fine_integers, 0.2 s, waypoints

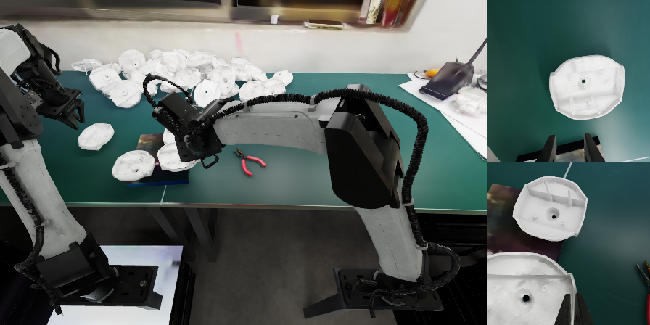R 326 137 103, 57 24 -79, 36 -93 -2, 5. L 411 509 115, 7 4 -100, 98 -18 6, 25. Camera -86 3 563, 62 1 -79, 1 -100 0
32556,13664,10330,-27962,-5066,-9587,533,41117,50923,11462,23995,19977,1205,2533

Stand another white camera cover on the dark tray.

33174,14325,8680,-28384,-4904,-9772,0,39747,51215,10356,23252,20984,-144,2558
